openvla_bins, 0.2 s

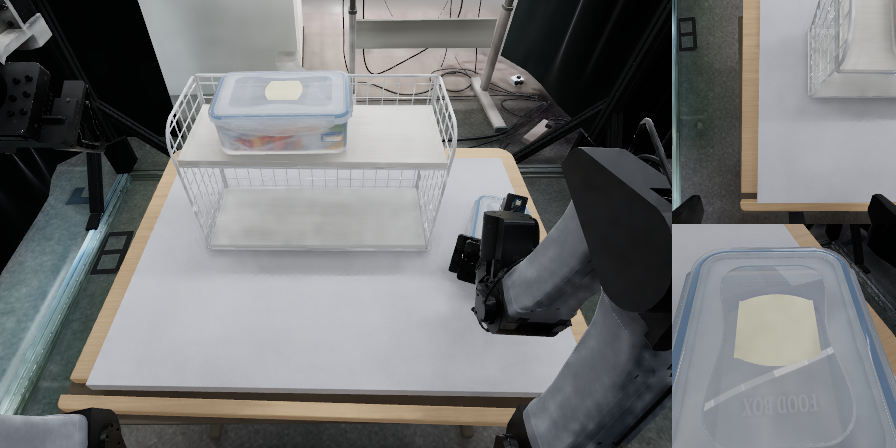R 271 53 684, 32 -18 93, 93 27 -27, 84. L -299 -85 414, 2 24 97, 100 1 -3, 95. Camera 569, -1 -66 -75

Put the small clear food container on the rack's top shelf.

128 128 128 128 129 128 201 128 128 128 128 128 128 255
